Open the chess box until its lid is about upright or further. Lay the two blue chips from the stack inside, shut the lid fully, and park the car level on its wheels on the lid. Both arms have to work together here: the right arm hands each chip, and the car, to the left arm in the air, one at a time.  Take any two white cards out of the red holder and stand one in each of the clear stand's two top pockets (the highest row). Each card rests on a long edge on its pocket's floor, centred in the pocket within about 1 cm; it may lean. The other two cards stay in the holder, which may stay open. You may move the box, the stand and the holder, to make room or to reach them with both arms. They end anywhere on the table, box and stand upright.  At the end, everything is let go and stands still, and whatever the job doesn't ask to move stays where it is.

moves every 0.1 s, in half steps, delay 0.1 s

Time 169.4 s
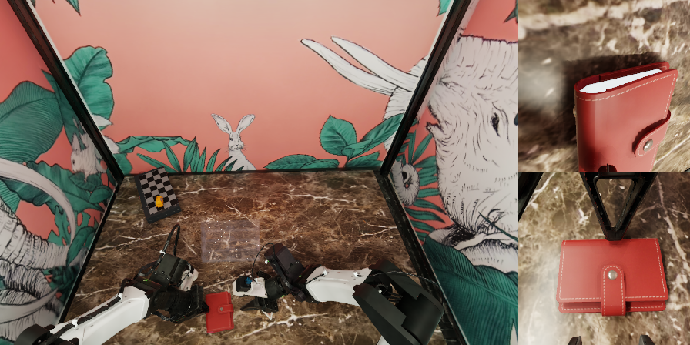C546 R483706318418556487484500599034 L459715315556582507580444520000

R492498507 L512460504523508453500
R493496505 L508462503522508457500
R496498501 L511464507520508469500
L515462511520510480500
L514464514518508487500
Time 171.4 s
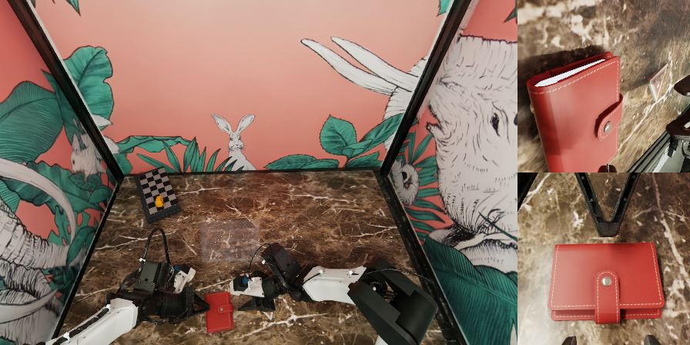C546 R479708317419557486483500599048 L461710316573567512567426511000

R453516501 L504526505497494520500
R462510508504502505500 L499526509498492518500
R468506512504504505500 L497524510499492513500
R469510510 L498524507498494511500
R476510505 L498520507500494511500
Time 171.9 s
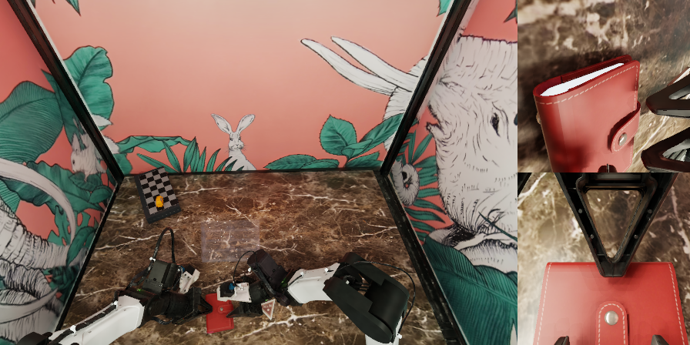C546 R471713316419557485482500598049 L462714316567573511572432512000

R478508504 L500518504500494511500
R484502508 L499516503499496509500
R488504509 L496520501498496507500
R492510507 L496522501498496505500
R495516504 L498524501500496504500
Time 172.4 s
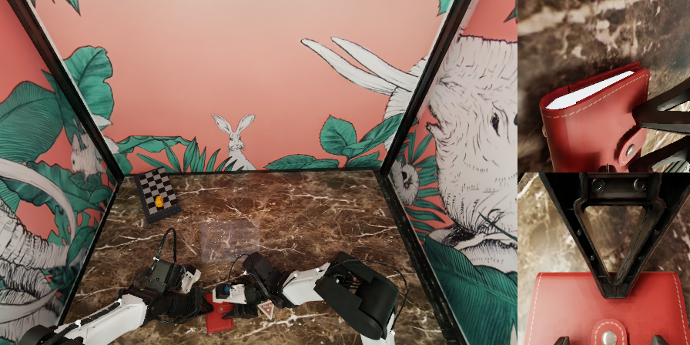C546 R469715316418556486482499598049 L462715317566575511574434513000

R497518503 L497524497500496504500
R501518502 L496522495498496505500
R503518501 L494520489498496505500
R504518500 L494518489496496506500
R504520500 L493518488496496506500
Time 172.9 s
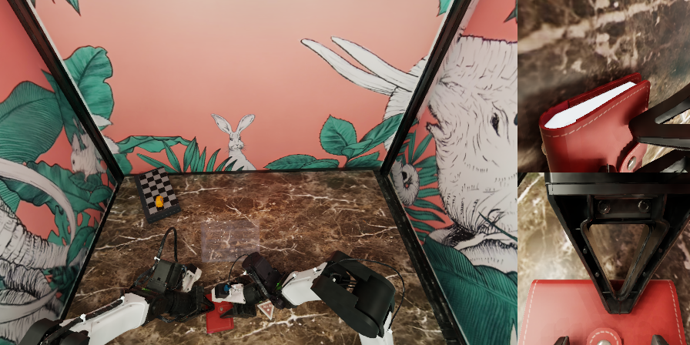C546 R468714317417554486482498598049 L462716318566574512573433512000

R506518500 L493518488496498506500
R506518498500500494500 L493518488496498506500
R507518497500500494500 L493518488496498506500
R507516497500500494500 L493516488494498507500
R508516499500500494500 L492516486494500507500
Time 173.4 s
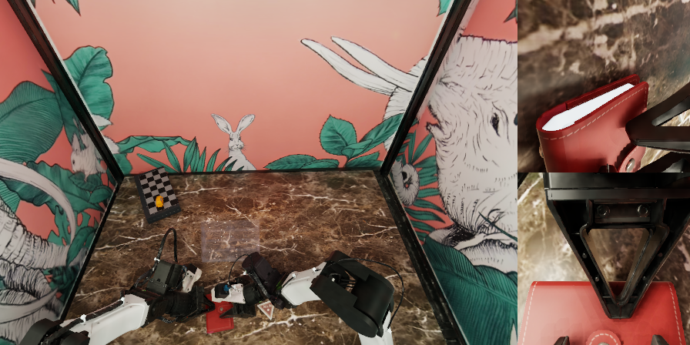C546 R467714317417553486482498598049 L463716318567573514572432512000

R507518497500500494500 L492516486494500507500
R507516497500500494500 L492516486494500507500
R507516497500500494500 L492516486494500507500
R507516497500500494500 L492516486494500507500
R506512498500500494491 L491518488494500507500
R506508498500500494491 L492520490494500507500
R504504500500502494494 L493522492494500507500
R504500505502502493500 L492524495494500507500
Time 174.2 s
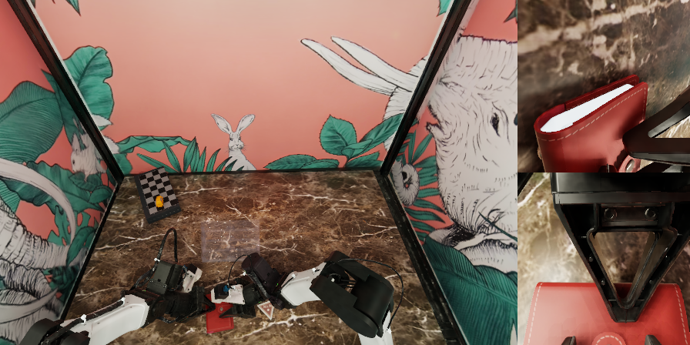C546 R467715316417553484481499598041 L463716319567573514572432512000

R504500505502502495470 L492522495495498508500
R504500505502502495470 L490520495495498508500
R505500509503504497484 L489520493495498508500
R507500508503504497490 L486522492493498511500
R507500508503504497490 L487522494495498510500
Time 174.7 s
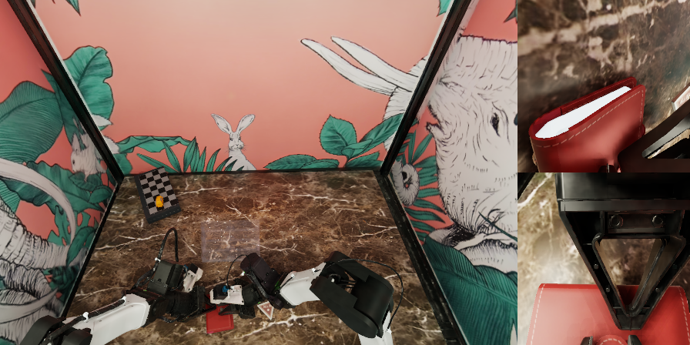C546 R467715315418554483480500598021 L464716319568572513572431512000

R507500508503504497490 L486522492493498511500
R507500508503504497490 L486522492493498511500
R507500508503504497490 L487522494493498511500
R505494509503504497490 L486522492493498511500
R505488509503504497490 L486522492493498511500
R505488509503504497490 L487520494495498510500
R505482509503504497490 L487522494493498511500
R503476507 L486522492493498511500
R503476507 L486522492493498511500
R503476507 L487520494495498510500
R503476507 L487520494495498510500
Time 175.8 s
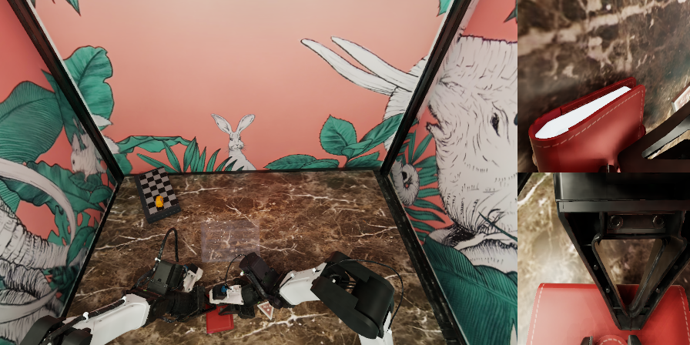C546 R467715315419556484480500598021 L464716319568572513572431512000

R503476507 L486522492493498511500
R503476507 L486522492493498511500
R500478506 L486522492493498511500
R497478503502498506490 L484522491493496511500
R494478502501498508490 L484522491493496511500
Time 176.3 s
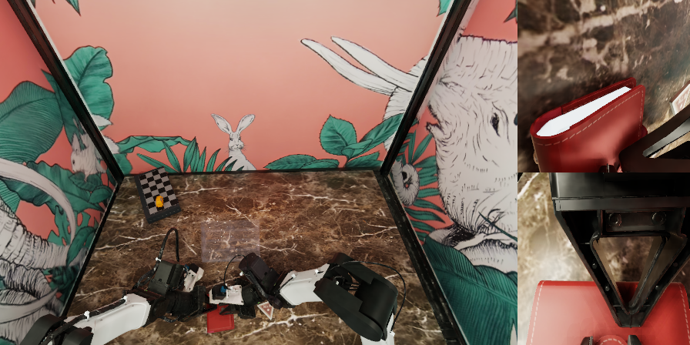C546 R468714316420559486483500599021 L464716319568572513571430510000

R494480502501498508490 L482522492493496511500
R493480503501498508490 L482522492493496511500
R493480503501498508490 L484522491493496511500
R493480503501498508490 L484522491493496511500
R494482500501496508490 L484520491493496511500
R494482500501498508490 L482522492493496511500
R494484500501498508490 L482522492492496512500
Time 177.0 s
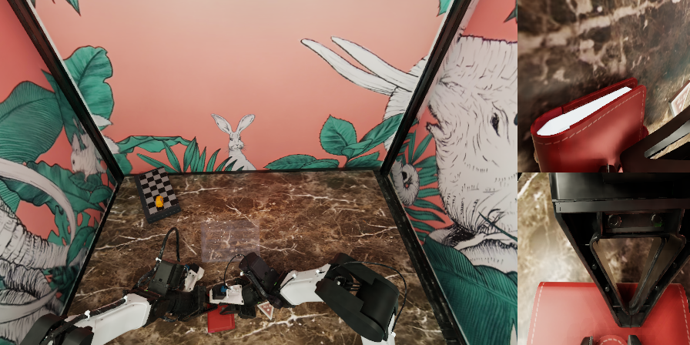C546 R468714316420559486483500599021 L464716319569572513571430510000

R494484500500498506490 L481522490492496512500
R492488501502498506490 L483522489492496512500
R492494501 L483522489493496511500
R494496500 L483522489492496512500
R494496500 L481522490492496512500
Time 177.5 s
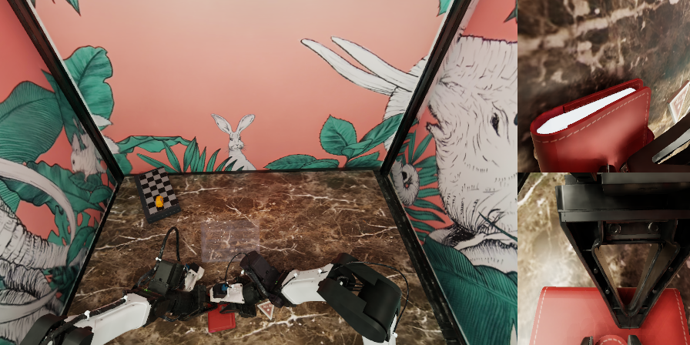C546 R468712316419557485482500598021 L464716319569571514571430510000

R494498500 L481524490492496512500
R494498500 L483522489492496512500
R494498500 L483522489492496512500
R494498500 L483522489493496511500
R494498502 L481522490493496511500
R495498504 L481522490492496512500
R497498503 L483524489492496512500
R497500503 L483524489492496512500
R497498503 L483522489493496511500
R498500505 L481522490493496511500
R498500505 L483522489492496512500
R497500503 L483524489492496512500
R497500503 L483524489492496512500
R497500503 L481522490492496512500
R507492506 L486518490493496511500
R515484507 L491514488493496511500
R526480507 L494512489492496512500
R537478507 L498508488492496512500
R534484506502500499515 L498510488492498512500
R530498501500498496515 L494514485491498510500
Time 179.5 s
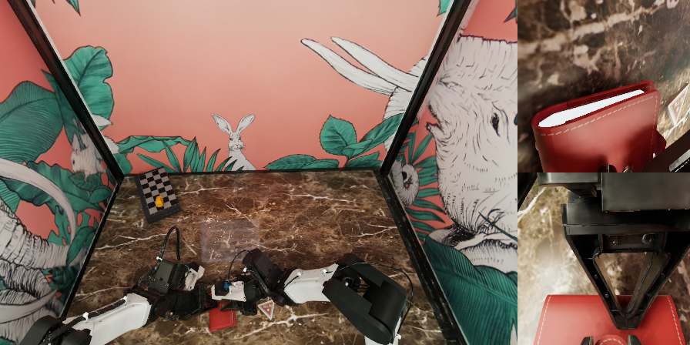C546 R469707317417553486482498598024 L465715320567573515572432510000

R525514497496500491511 L494514483490498508500
R532544483488500479500 L497506486493498503500
R537562479483500472500 L497506486493500503500
R539564479481502473500 L497508486493500503500
R539564479480502471500 L497508486493500503500
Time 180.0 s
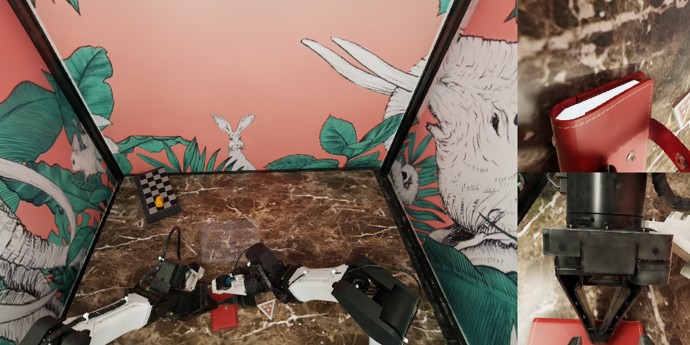C546 R467701320413547489482489598034 L465716320565574515574433512000

R536560478481502473500 L497506486493500503500
R555554481476506475500 L495500487492500501500
R572544486472508476500 L495494487494500500500
R565532486462516480500 L494488485493500498500
R545510483458520484500 L494482485493500498500
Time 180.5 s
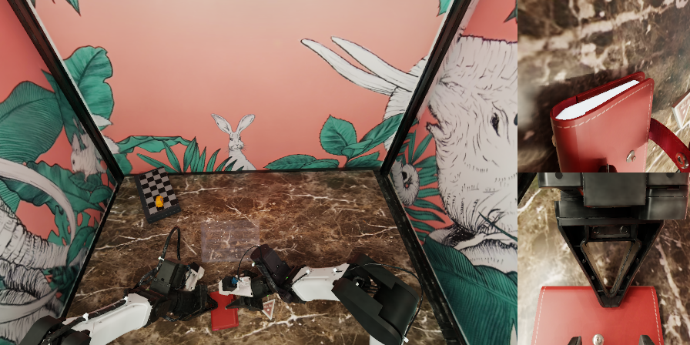C546 R475707320416553488485499599034 L464716319565575515574434512000

R532506477451524484500 L497476486494502496500
R525506476446526486500 L501468491497502493500
R524506478444528487495 L491470493499502485500
R522504479444530487495 L481470496503504480500
R519502478444530487500 L469476497506506472500
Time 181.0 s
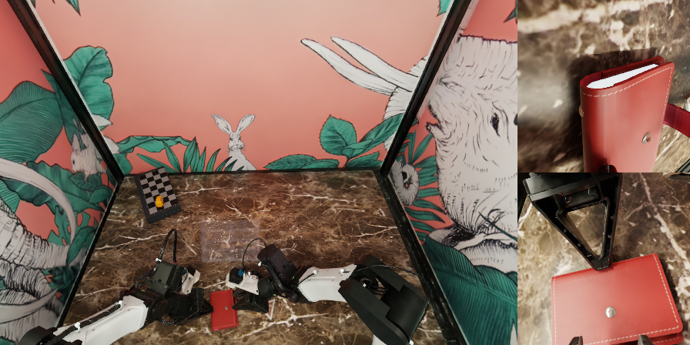C546 R478708319417555488501524597030 L459717317562578513576437519000

R517500478444530487500 L465480492512510463500
R516500479442530488500 L483494496515512466500
R517502478442530488500 L507506497515516471500
R517504477442530488500 L524504506519518476500
R517502477443530490500 L523500515520512480500
